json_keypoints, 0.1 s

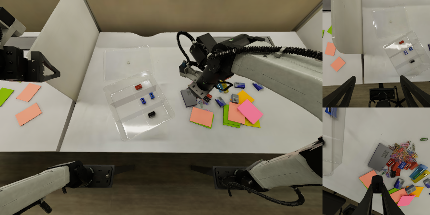R 324 -141 113, 14 4 -99, 70 -71 7, 18. L 275 348 296, 46 -2 -89, -3 -100 1, 94. Camera 57 5 554, 41 1 -91, 1 -100 -1
{"right": {"points": [307.0, -146.2, 231.8, 310.8, -127.5, 111.8, 337.5, -154.9, 114.5]}, "left": {"points": [220.3, 350.1, 402.8, 273.8, 290.6, 296.7, 276.9, 404.6, 295.7]}}

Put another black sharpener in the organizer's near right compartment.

{"right": {"points": [297.0, -104.9, 237.3, 306.7, -83.9, 118.9, 321.6, -104.0, 119.2]}, "left": {"points": [220.2, 350.1, 402.9, 273.7, 290.6, 296.9, 276.9, 404.5, 295.8]}}
